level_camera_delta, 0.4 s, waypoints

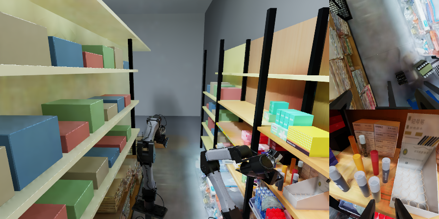R 527 478 741, 92 33 20, 22 -2 -97, 30. L -36 531 1214, 16 88 44, 93 1 -37, 92. Camera 574, 0 21 98, 100 0 0

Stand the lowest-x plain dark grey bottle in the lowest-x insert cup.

R497500517503491501501 L500500500
